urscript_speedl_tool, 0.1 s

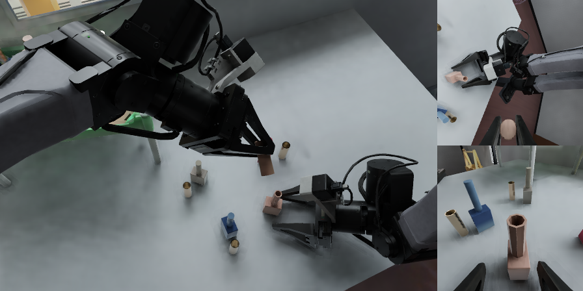R 133 605 210, -94 30 18, 20 6 98, 59. L 66 385 220, 82 56 -14, 49 -81 -33, 17. Camera 627, 3 87 50, 100 -3 0

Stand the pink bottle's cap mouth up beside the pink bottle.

speedl(in_tool([0.086, -0.012, -0.077, -0.03, 0.02, 0.04]), a=5) # right
rq_move(89) # right
speedl(in_tool([0.022, 0.010, 0.044, -0.11, -0.31, -1.14]), a=5) # left
rq_move(255) # left
